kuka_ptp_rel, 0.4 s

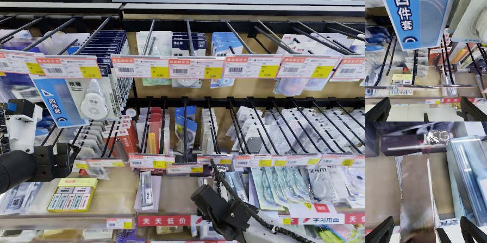R joints 44 52 23 -36 31 45, 200 -157 72, 62 -11 -78, -15 -99 3, 88. L joints 29 53 97 -85 25 18, 184 248 405, 80 -5 -59, -3 -100 4, 89. Camera -94 -14 749, 72 -5 -69, -5 -100 1

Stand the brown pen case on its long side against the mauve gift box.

R: PTP_REL {A1 -9.43, A2 11.32, A3 2.48, A4 12.92, A5 -5.00, A6 -9.06}
R: GRIP(87.4)
L: PTP_REL {A1 -25.87, A2 -6.36, A3 -8.00, A4 3.23, A5 -17.81, A6 -19.66}
L: GRIP(87.8)
